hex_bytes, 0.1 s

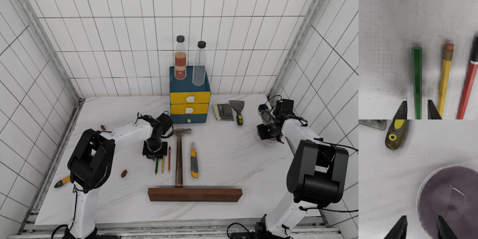R 388 716 523, 4 87 49, 97 -14 17, 36. L -101 783 427, 1 100 1, 100 -1 -2, 21. Camera 805, 0 77 64, 100 0 0

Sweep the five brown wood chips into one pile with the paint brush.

8008008008008008009CF82D76C7497D97F0734C30
